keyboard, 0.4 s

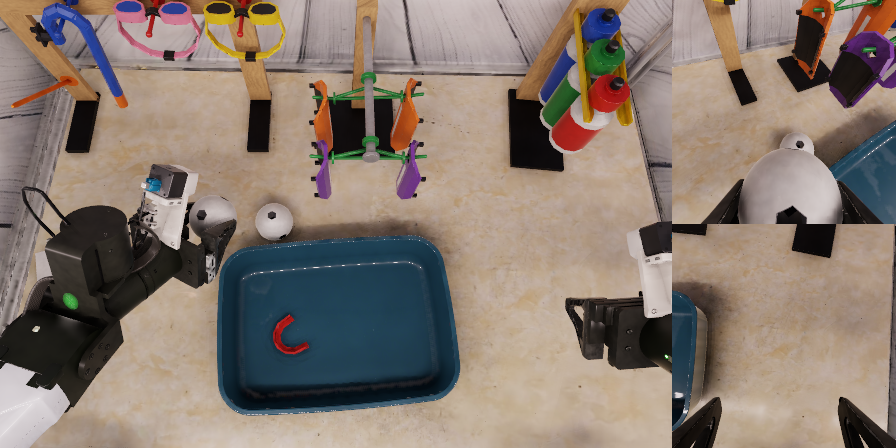R 327 536 90, -5 85 52, 100 1 7, 87. L -171 572 212, 43 55 72, 89 -11 -45, 63. Camera 754, 0 94 34, 100 0 0

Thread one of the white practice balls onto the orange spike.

L> a49 r11 w8 i2 q10 l4 x14
